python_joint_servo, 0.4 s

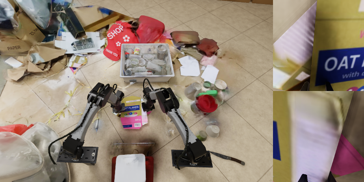R joints 25 178 121 -32 -14 13, 405 -76 33, -10 21 -97, 21 -95 -23, 26. L joints -22 167 92 -5 9 -32, 393 125 35, 9 -20 -98, 16 -96 22, 22. Camera -140 -12 1217, 53 1 -85, 3 -100 0
right.servo_j([0.438, 3.110, 2.105, -0.564, -0.241, 0.225])
right.gripper.move(0.026)
left.servo_j([-0.384, 2.919, 1.599, -0.092, 0.159, -0.561])
left.gripper.move(0.022)

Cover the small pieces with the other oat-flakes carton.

right.servo_j([0.409, 3.086, 2.093, -0.500, -0.235, 0.194])
left.servo_j([-0.353, 2.890, 1.551, -0.083, 0.187, -0.523])
left.gripper.move(0.023)
